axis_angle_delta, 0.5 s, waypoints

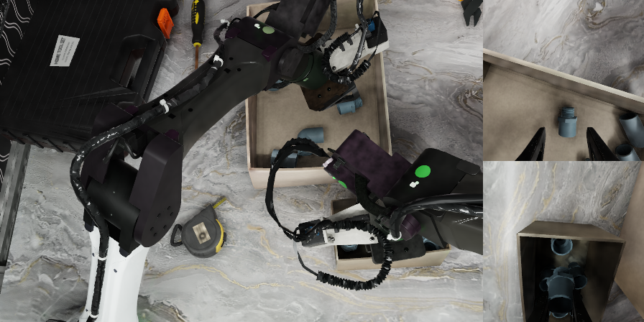R 191 -69 95, 8 12 -99, 97 20 11, 23. L 429 -29 84, 17 -54 -82, -94 -35 3, 45. Camera -1 -5 868, 35 16 -92, 6 -99 -15

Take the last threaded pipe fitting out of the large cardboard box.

right position: 0.0 0.0 0.0; gripper: 1.2
left position: -0.1 -0.3 -0.5; rotation: 0.25 -0.08 -0.97 1.2; gripper: 4.5
